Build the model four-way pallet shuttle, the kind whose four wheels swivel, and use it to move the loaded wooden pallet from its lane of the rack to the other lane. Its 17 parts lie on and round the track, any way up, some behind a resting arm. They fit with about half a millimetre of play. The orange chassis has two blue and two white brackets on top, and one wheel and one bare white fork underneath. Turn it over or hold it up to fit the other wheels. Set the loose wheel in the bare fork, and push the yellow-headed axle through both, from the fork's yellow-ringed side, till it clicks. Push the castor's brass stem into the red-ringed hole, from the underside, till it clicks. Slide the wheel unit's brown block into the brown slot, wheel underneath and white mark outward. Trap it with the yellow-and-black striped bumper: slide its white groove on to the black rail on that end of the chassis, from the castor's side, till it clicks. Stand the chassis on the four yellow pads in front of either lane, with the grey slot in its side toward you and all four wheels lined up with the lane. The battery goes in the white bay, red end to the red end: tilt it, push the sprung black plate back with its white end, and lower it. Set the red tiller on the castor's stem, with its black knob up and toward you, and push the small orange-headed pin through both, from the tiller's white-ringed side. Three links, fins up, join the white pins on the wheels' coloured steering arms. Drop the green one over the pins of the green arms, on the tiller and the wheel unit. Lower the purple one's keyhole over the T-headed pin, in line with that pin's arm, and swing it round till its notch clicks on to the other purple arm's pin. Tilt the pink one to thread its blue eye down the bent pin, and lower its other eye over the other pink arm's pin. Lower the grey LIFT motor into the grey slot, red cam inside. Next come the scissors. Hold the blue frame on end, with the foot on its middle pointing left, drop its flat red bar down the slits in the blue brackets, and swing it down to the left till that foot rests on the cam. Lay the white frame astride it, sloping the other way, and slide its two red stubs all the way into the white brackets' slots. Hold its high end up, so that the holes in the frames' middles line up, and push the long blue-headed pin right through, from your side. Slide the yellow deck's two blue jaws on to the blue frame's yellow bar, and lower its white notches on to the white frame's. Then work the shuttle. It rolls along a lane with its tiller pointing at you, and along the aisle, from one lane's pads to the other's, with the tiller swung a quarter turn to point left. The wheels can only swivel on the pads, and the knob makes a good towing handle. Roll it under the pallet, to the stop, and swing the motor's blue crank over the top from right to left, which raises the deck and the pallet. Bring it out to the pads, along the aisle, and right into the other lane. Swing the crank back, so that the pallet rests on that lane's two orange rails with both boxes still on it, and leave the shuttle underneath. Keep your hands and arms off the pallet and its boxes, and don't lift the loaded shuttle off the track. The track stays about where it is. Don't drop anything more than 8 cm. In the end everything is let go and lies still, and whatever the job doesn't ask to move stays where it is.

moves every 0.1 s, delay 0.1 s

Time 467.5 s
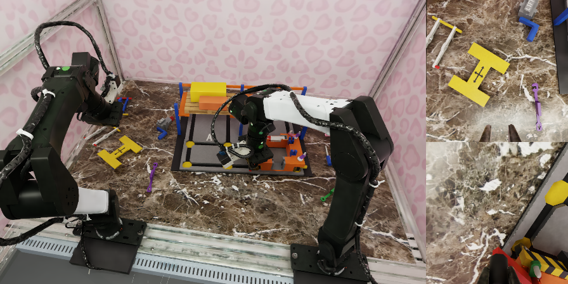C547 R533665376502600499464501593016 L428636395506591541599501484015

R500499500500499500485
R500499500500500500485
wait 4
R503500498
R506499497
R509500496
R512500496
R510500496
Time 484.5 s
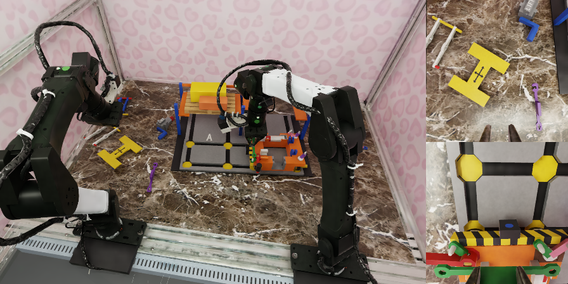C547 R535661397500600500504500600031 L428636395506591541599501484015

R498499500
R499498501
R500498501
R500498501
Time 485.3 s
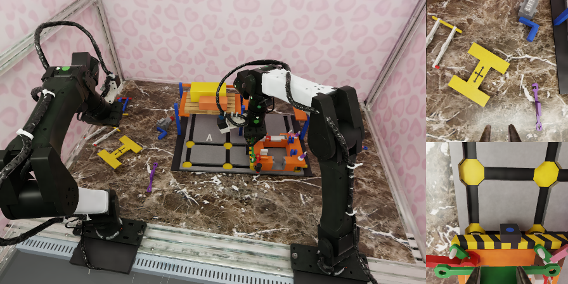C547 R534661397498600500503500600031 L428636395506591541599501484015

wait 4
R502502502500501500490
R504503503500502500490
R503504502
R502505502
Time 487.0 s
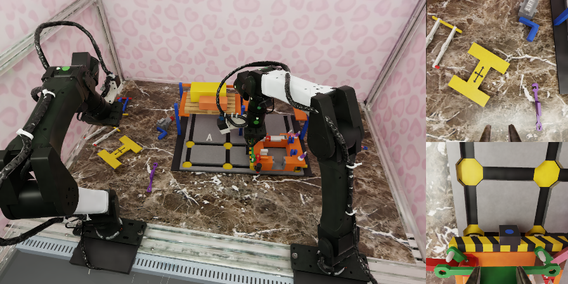C547 R534662398498600499503501600031 L428636395506591541599501484015

R502506500
R501505500
R500503500
hold
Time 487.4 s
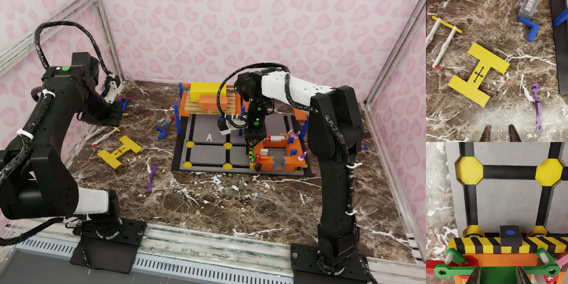C547 R534663398498600499503501600031 L428636395506591541599501484015

hold
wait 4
R500501499
hold
R500502500
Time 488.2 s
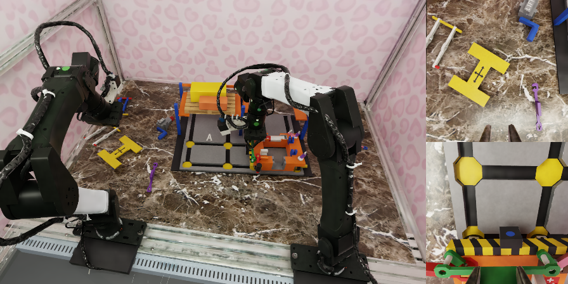C547 R534664398498600499504501600031 L428636395506591541599501484015

R500502500
R500502501
R500503500
R500502501
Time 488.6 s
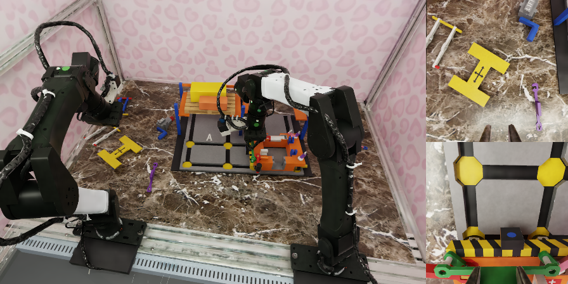C547 R534664398498600499504501600031 L428636395506591541599501484015

R500502500
R500502500
R500502500
hold
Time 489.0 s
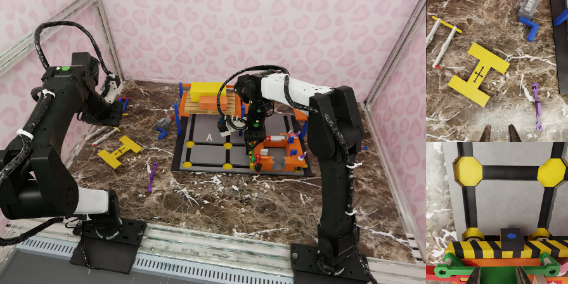C547 R534665398498600499504501600031 L428636395506591541599501484015

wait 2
R500503500
R500505500
R500506501
R501507500
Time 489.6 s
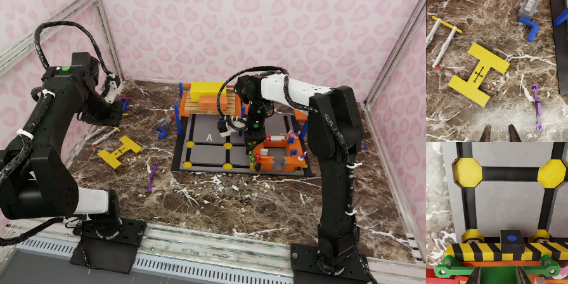C547 R534665398498600499504501600031 L428636395506591541599501484015

R501506500
R501505500
R501503500
hold
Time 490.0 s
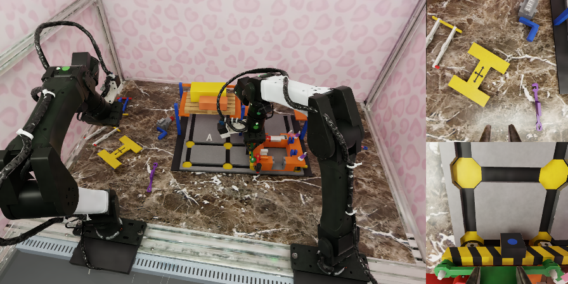C547 R534667398498600499504501600031 L428636395506591541599501484015

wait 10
R500501500500500500514
R500501500500500500513
R500501500500500500512
hold
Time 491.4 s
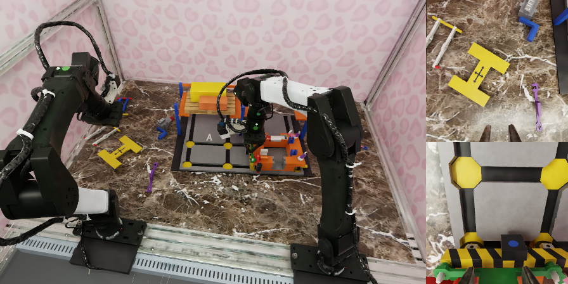C547 R534668397498600499504501600041 L428636395506591541599501484015

R500496501
R500496501
R500486501
R500475501
R500463501
R501453502
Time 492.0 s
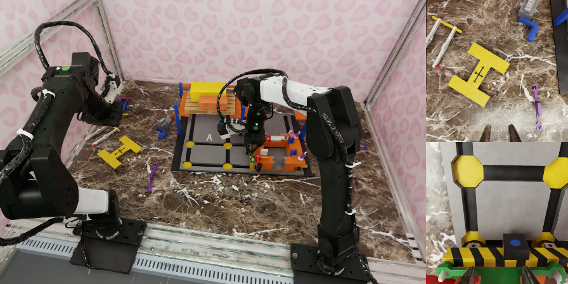C547 R534666398498600498504502600041 L428636395506591541599501484015

R502463499
R503476495
R504487493
R502488496
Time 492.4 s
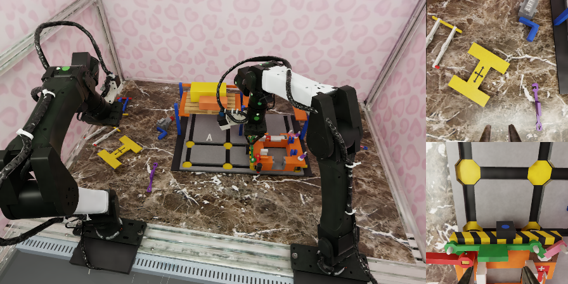C547 R534659399498600499504501600041 L428636395506591541599501484015

R501488498
R501488499
R500489500
R500489501
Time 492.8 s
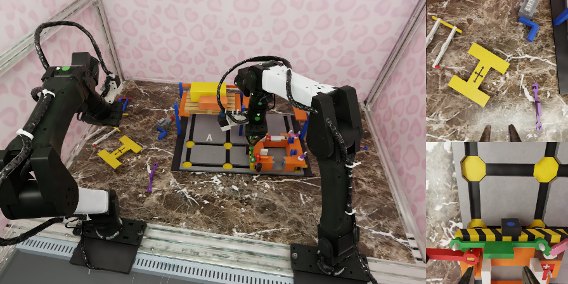C547 R534658397499600497504503600041 L428636395506591541599501484015

R500491501
R500494501
R500498501
hold
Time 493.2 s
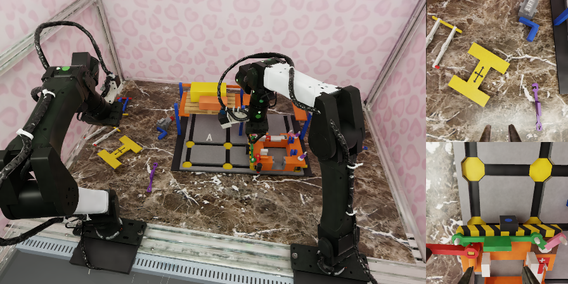C547 R534656398498600499504501600041 L428636395506591541599501484015

hold
hold
R485504502501500502512
R472507503503500504512
R459511505504500507507
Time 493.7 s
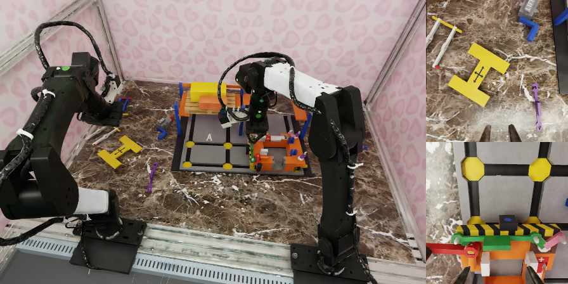C547 R534655398498600500504500600049 L428636395506591541599501484015

R449515505504501508500
R446519505503502509500
R446522505501503510500
R446523504501503511500
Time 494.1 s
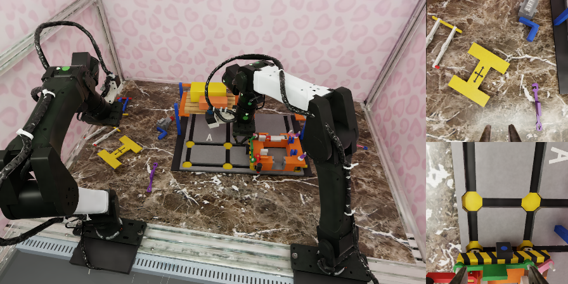C547 R522656398492600505503495600052 L428636395506591541599501484015

R445522503501503511500
R457517503501503509500
R455516501500502509500
R453517499500502510500
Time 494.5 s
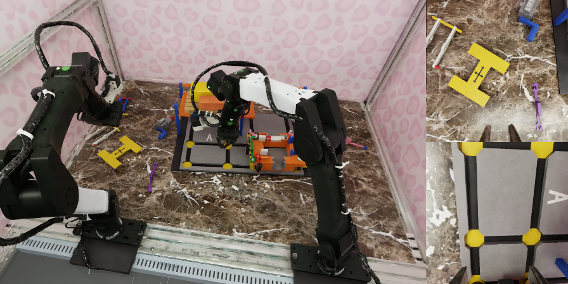C547 R509660398485599507504494600052 L428636395506591541599501484015

R446518498500502511500
R456518497500502509500
R455517495499502510500
R454516495499502511500
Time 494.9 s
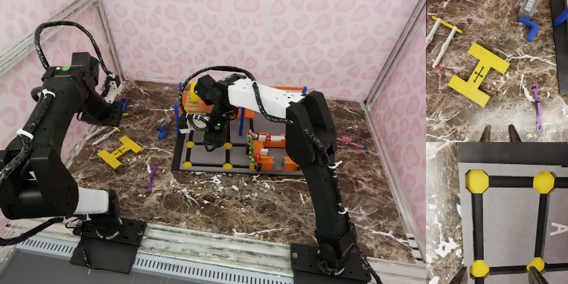C547 R498662396478597508504493600052 L428636395506591541599501484015

R447518492499502512500
R455518493498501510500
R454517491498501510500
R452515490498501511500
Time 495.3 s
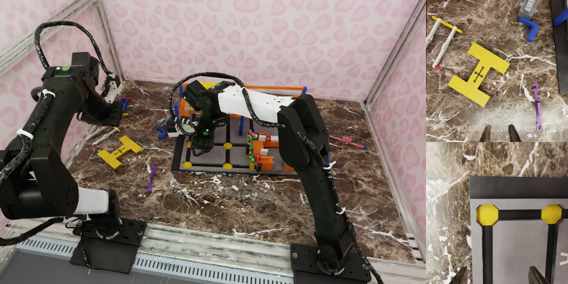C547 R488665393471595508505493600052 L428636395506591541599501484015

R447514488498501512500
R455513489498500510500
R454514487498500511500
R456513488498501511500
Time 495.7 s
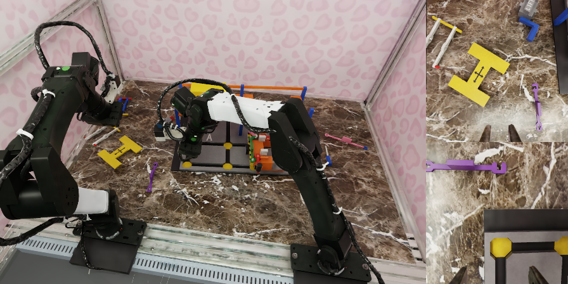C547 R477667389465593507505495600052 L428636395506591541599501484015

R456513487498501511500
R462514488497500509500
R466513489497500508500
R469512491497500508500
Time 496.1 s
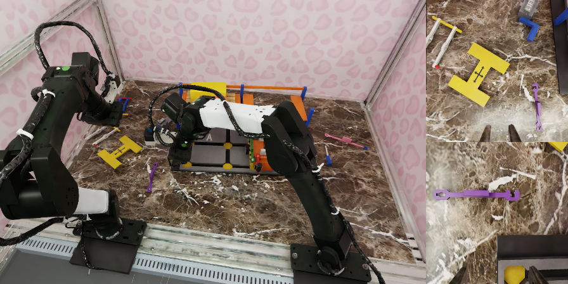C547 R469668385459591506505496600052 L428636395506591541599501484015

R471510492498500508500
R472509492498500508500
R475509493498500507500
R477511493498500506500
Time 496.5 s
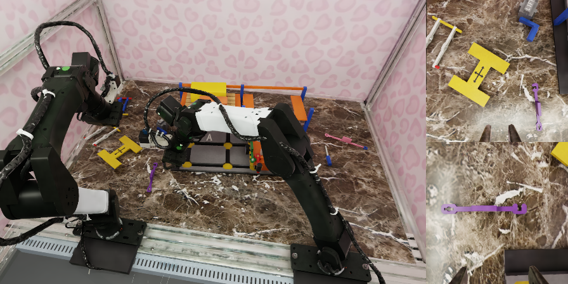C547 R464669383456590505505497600052 L428636395506591541599501484015

R478512493498500505500
R477512493498499505500
R477511492498499506500
R479510494498499506500
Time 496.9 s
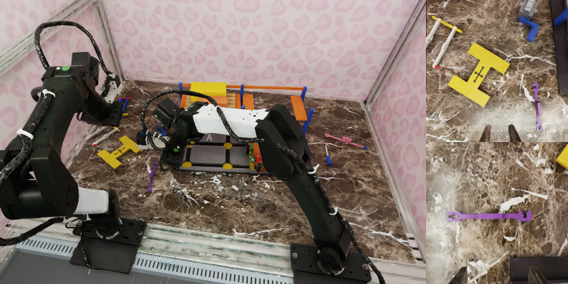C547 R462669381455589504505498600052 L428636395506591541599501484015

R482509495498500505500
R484510496498500504500
R485510497498500504500
R485510497498499504500
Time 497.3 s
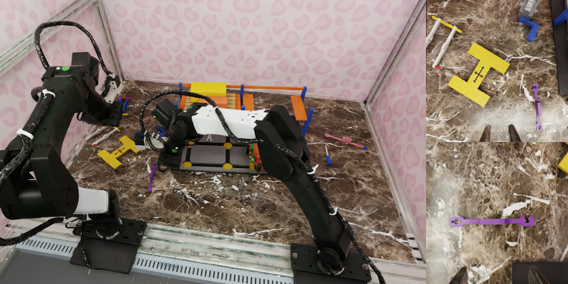C547 R461669381454589504505498600052 L428636395506591541599501484015

R485509497499499504500
R487508497499499503500
R491504498
R495499500
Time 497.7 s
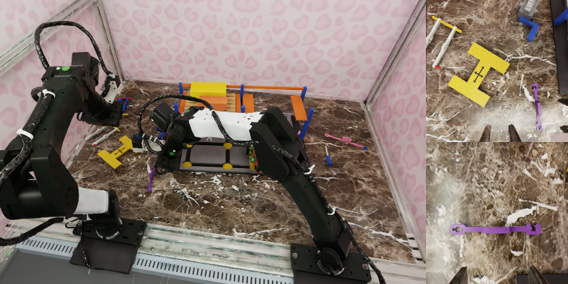C547 R458672380452588502505500600053 L428636395506591541599501484015

R498497502
R500498502
hold
hold
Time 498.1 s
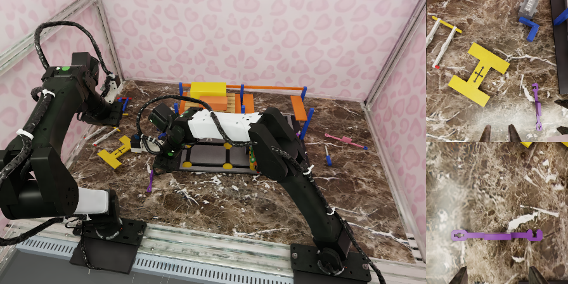C547 R456672380451587502504500600053 L428636395506591541599501484015

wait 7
R496509501
R492517501
R491519502
R489521501
R489518500
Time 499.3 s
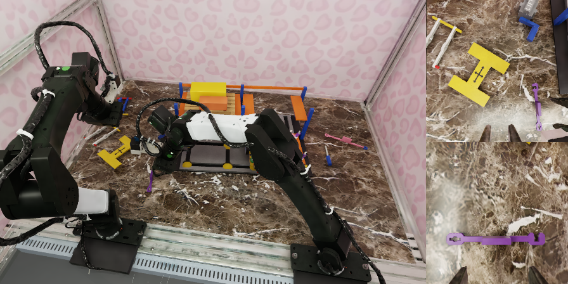C547 R456676380451587502504500600053 L428636395506591541599501484015

R487514501
R488509500
R489509500
R490509500
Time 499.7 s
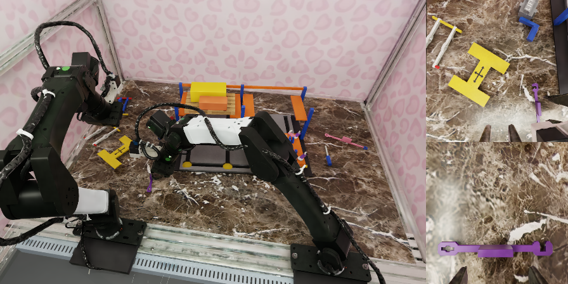C547 R454680381451587502504501600053 L428636395506591541599501484015

R490510500
R492509499
R492510499
R492509499
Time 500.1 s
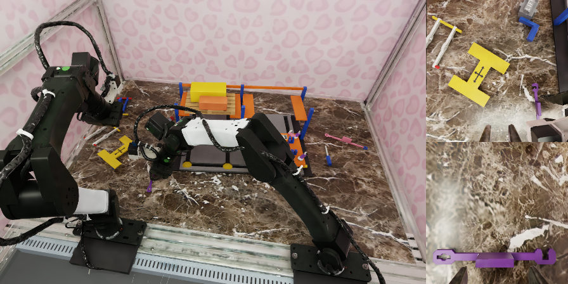C547 R452681381451587502504501600053 L428636395506591541599501484015

R492508499
R494507499
R495505499
R495504499
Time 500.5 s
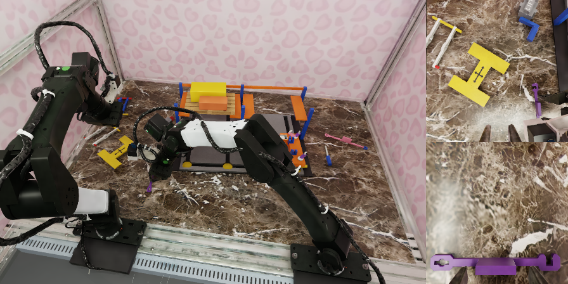C547 R452683381451587501504501600053 L428636395506591541599501484016

R495503500
R496504499
R498503500
hold
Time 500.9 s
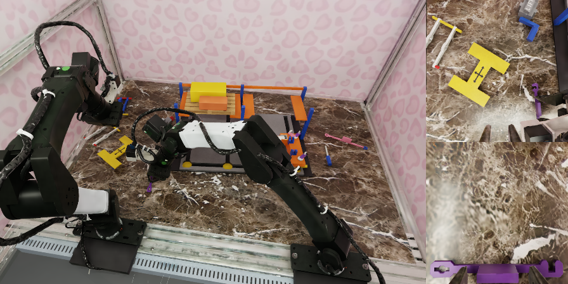C547 R450683380451587502504500600053 L428636395506591541599501484016

hold
hold
hold
R501500500499500500460
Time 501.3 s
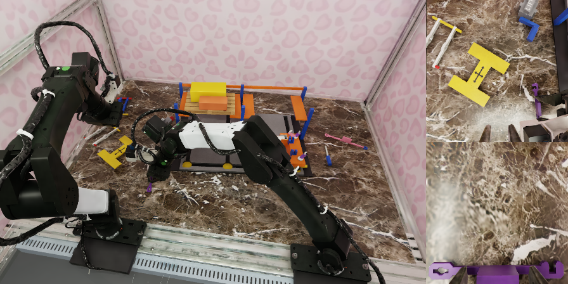C547 R450684380451587503504500600053 L428636395506591541599501484016

R501500500499500500460
R501500500499500500465
R501500500499500500470
R501500500499500500470
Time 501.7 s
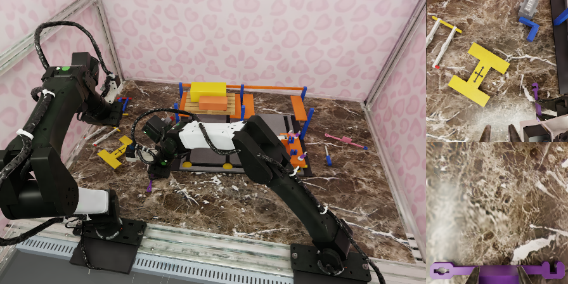C547 R450684380451587503504500600031 L428636395506591541599501484016

R501500500499500500470
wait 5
R501489500
R501477501
R509470506501501500490
R517469511501502499490
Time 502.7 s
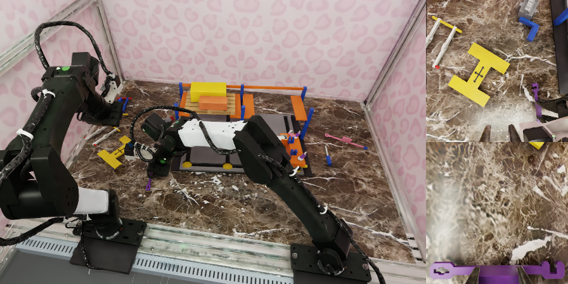C547 R449681381450587502504500600031 L428636395506591541599501484016

R528470514500503499490
R533463518501504500490
R534457518503504501490
R533458515503502502490
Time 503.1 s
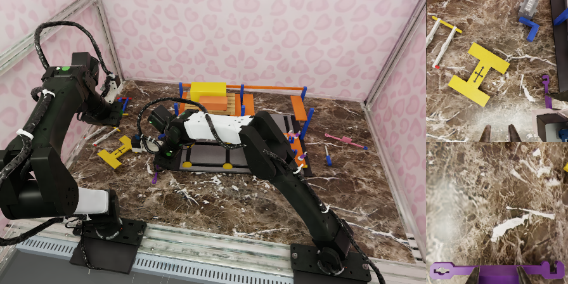C547 R456677386453588503510502600031 L428636395506591541599501484016

R533463511503502501490
R535469509
R536471507501501500490
R536470506501501500490
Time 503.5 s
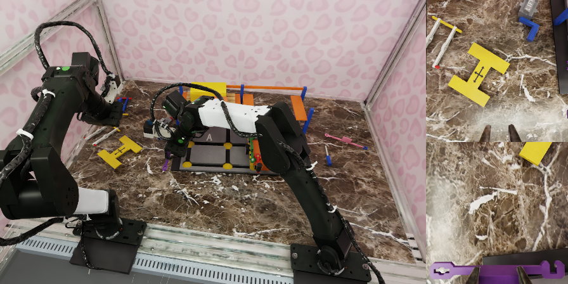C547 R466669392452588507514500599031 L428636395506591541599501484016

R537469506502502500490
R538469505502502500490
R538470502502501500490
R538471502502501500490
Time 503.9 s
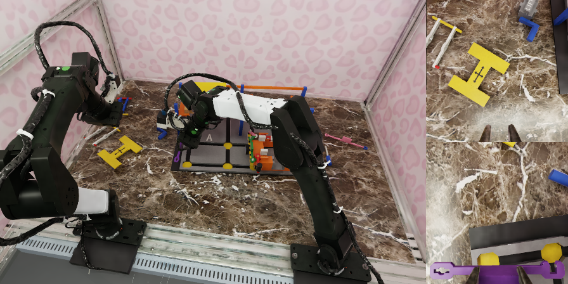C547 R476663396453588509519500598031 L428636395506591541599501484016

R539473500502502500490
R539474499
R540475497502502500490
R539475496502502500490
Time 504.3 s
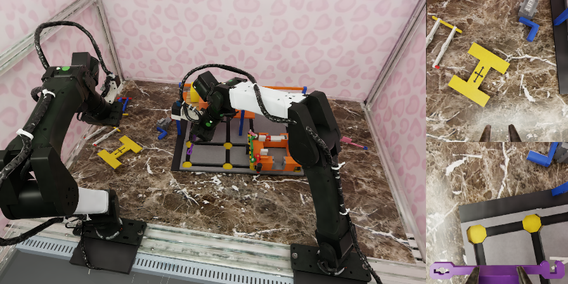C547 R487658399453588512524499597031 L428636395506591541599501484016

R540476494501502500490
R540476493501502500490
R540478491501502500490
R540480489501502500490
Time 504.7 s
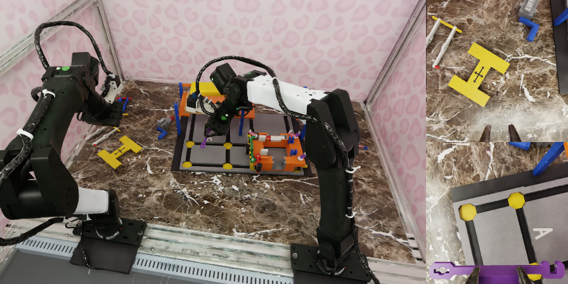C547 R499652400454588515529499596031 L428636395506591541599501484016

R540481487501501500490
R540482487501501500490
R540483485501502499490
R539484483501502499490
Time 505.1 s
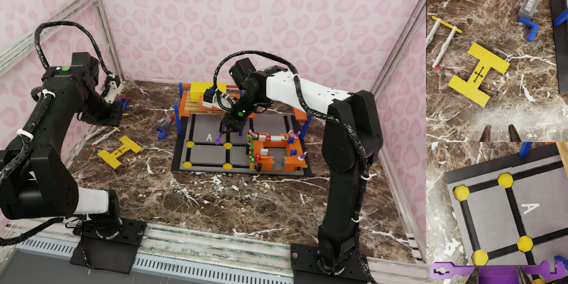C547 R511647400455587518534498594031 L428636395506591541599501484016

R539486481501502499490
R539487480501502499490
R539489479501502499490
R538490477500502500490
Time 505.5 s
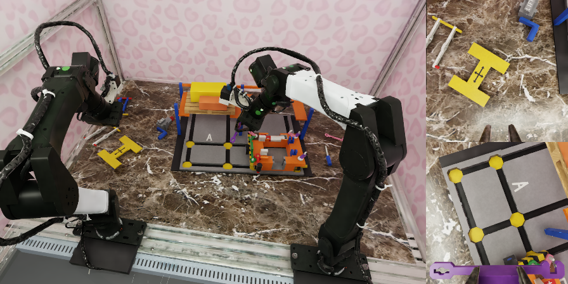C547 R523643397456587521539497592031 L428636395506591541599501484016

R537494481500502500490
R537498485500503499490
R536504493500504499490
R535509498499504499490
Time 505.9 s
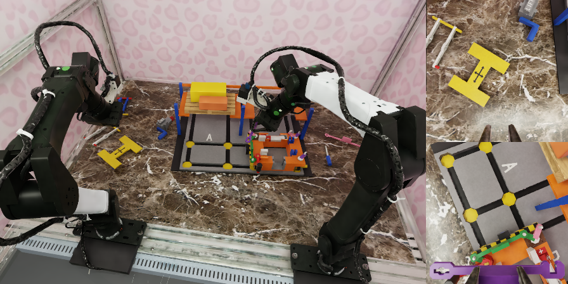C547 R536641395458587525545497589031 L428636395506591541599501484016

R535511502499504499490
R534511503500504499490
R533512502500503499490
R533514502500503500490
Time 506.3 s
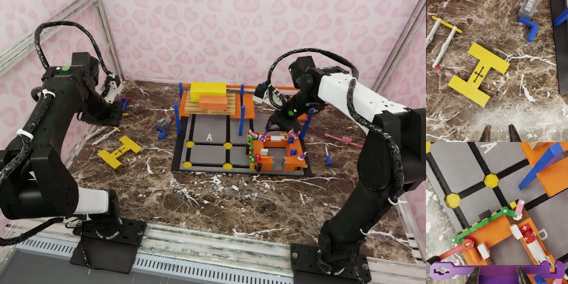C547 R548644398461588527552497585031 L428636395506591541599501484016

R533513503500503500490
R533514504500504500490
R532516502500504500490
R532517501499503500490
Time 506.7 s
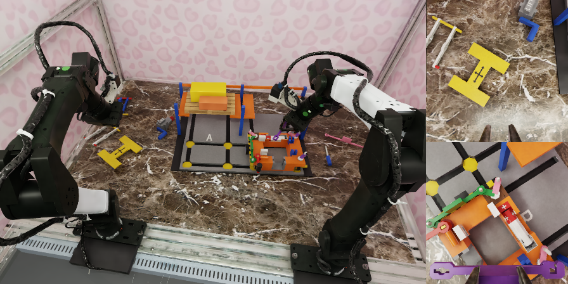C547 R560646401463588530559497581031 L428636395506591541599501484016

R533517499499503500490
R533516499500503500490
R532516496500504500490
R532516495500504500490
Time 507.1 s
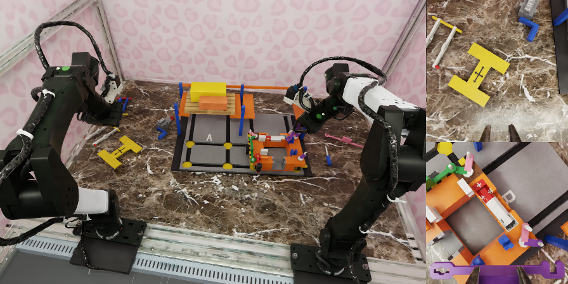C547 R572650402466588533566497575031 L428636395506591541599501484016

R531516494500503501490
R528515494500503501490
R520513493
R513513493500500501490
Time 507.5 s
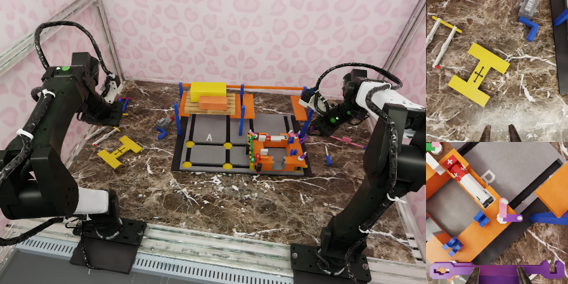C547 R584653402469588535571497570031 L428636395506591541599501484016

R509514493500499501490
R508515493499500501490
R507514493
R504511494
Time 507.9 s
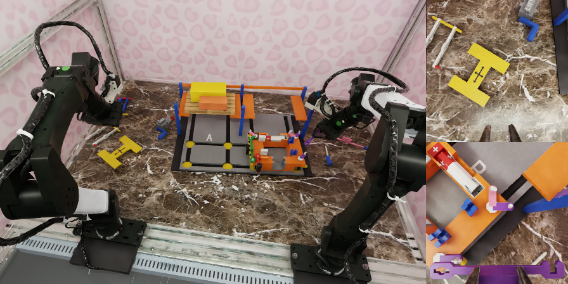C547 R588655402469588536573497568031 L428636395506591541599501484016

R500512494
R498513494
R497516493
R497516493
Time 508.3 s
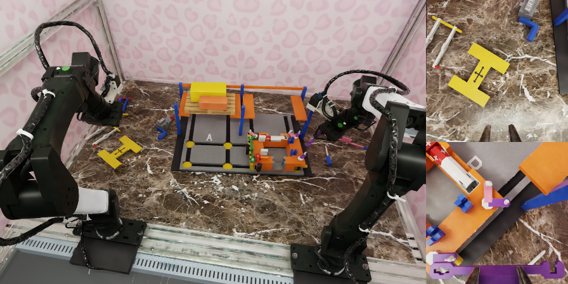C547 R590657402469588537573497568031 L428636395506591541599501484016

R497513494
R497510495
R497507495
R497507494
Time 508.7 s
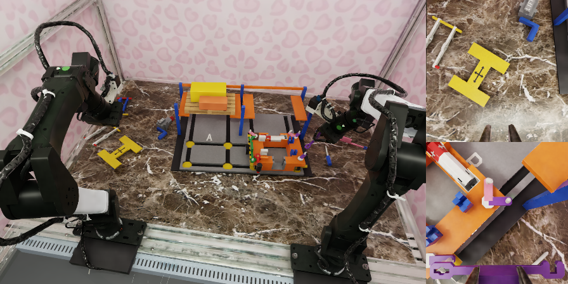C547 R590659402469588537573497568031 L428636395506591541599501484016

R497507493
R497507493
R497506494
R498502497
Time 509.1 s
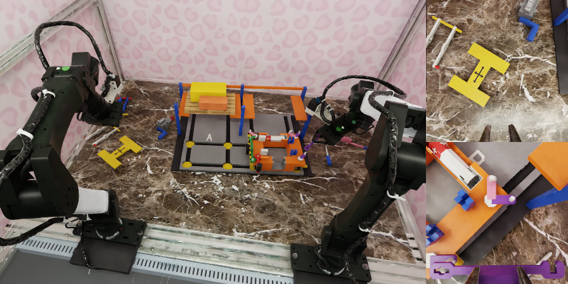C547 R589660401469588535573498569031 L428636395506591541599501484016

hold
hold
hold
hold
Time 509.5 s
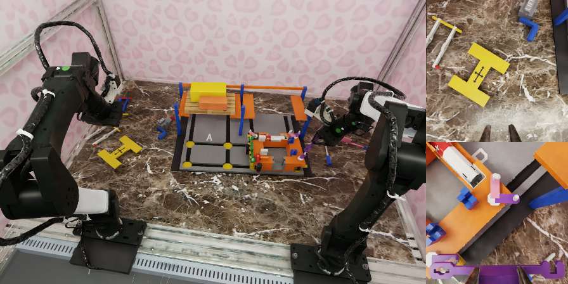C547 R589661400468588535572499569031 L428636395506591541599501484016

R500501499
R500504499501501499490
R500505500
R501505501
R501501503
R501500503
